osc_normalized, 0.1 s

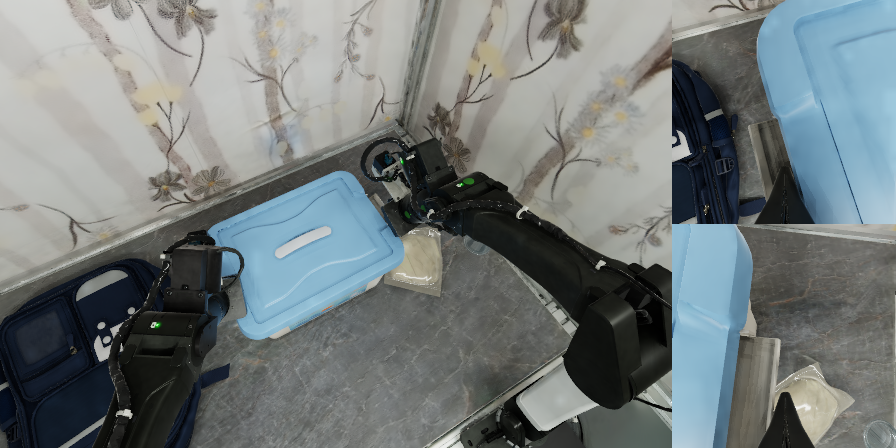R 434 -303 150, 51 3 -86, 10 -99 3, 0. L 438 66 159, 52 -15 -84, -27 -96 1, 0. Camera 145 -9 787, 44 -24 -87, -48 -88 0

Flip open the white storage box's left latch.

[0.000, 0.000, 0.000, 0.002, -0.003, -0.001, 1.00, 0.000, 0.000, 0.000, -0.001, -0.007, 0.001, 1.00]
